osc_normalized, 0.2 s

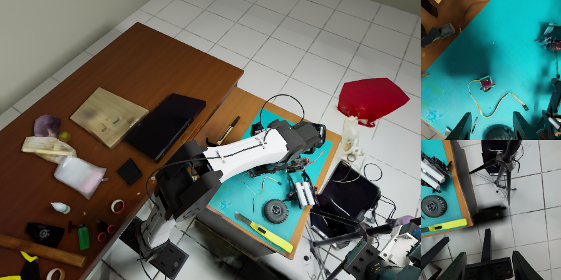R 221 -251 225, 28 -5 -96, -20 -98 0, 54. L 370 36 93, 14 16 -98, 74 -67 0, 48. Camera 45 13 784, 40 26 -88, 54 -84 0

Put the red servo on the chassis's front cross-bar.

[0.000, 0.000, 0.000, 0.000, 0.000, 0.000, -0.17, -0.012, 0.001, -0.065, 0.035, -0.034, 0.182, -0.03]
